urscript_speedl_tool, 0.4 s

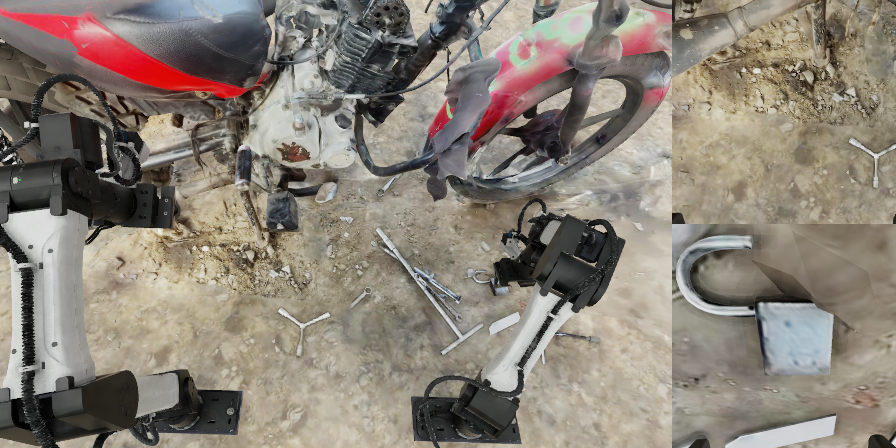R 494 969 419, -2 100 -5, 100 3 6, 69. L -316 558 374, 4 88 48, 100 -2 -4, 94. Camera 1048, 2 85 53, 100 -2 0

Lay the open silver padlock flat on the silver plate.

speedl(in_tool([-0.001, 0.001, -0.002, 0.00, 0.00, 0.00]), a=5) # right
rq_move(66) # right
speedl(in_tool([0.000, 0.000, 0.000, 0.00, 0.00, 0.00]), a=5) # left
rq_move(0) # left
